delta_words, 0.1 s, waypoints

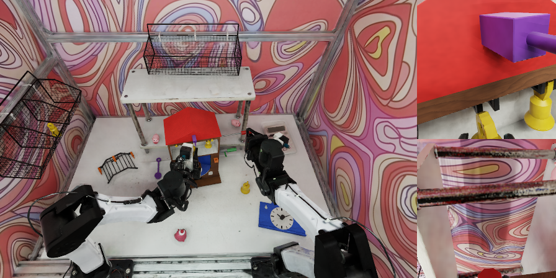R 145 611 524, -20 13 97, 3 99 -13, 14. L -62 637 461, 21 -2 98, 98 6 -21, 22. Camera 873, 0 78 63, 100 1 0

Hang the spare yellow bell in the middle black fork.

R left 1 near 1 tipaway 0 close 3 L right 4 away 1 cw 1 close 11
